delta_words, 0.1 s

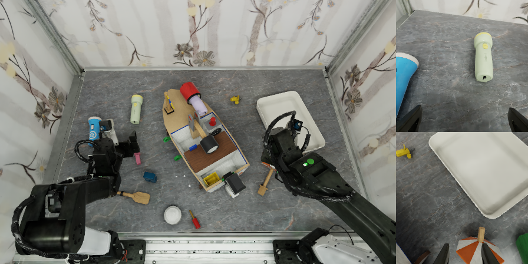R 254 718 293, 16 79 59, 93 8 -35, 35. L -289 796 382, -5 46 89, 99 -6 9, 101. Camera 858, 0 89 45, 100 0 0

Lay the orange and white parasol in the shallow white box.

R left 6 down 15 near 35 tipnear 9 cw 5 tipleft 2 open 1
